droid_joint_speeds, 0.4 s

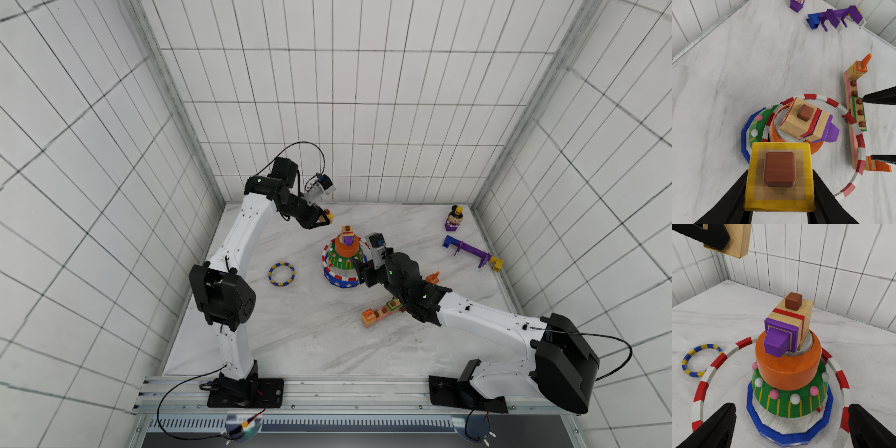R joints 53 77 46 11 17 6, 320 -26 222, 81 47 -34, 50 -87 0, 73. L joints -15 109 117 -69 35 30, 406 96 289, 24 -66 -71, -84 -51 18, 31. Camera -129 61 893, 65 0 -76, 0 -100 0

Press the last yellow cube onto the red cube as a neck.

[0.00, 0.00, 0.01, -0.01, 0.00, 0.00, 0.21, -0.07, 0.07, 0.05, 0.15, 0.27, 0.35, 1.00]
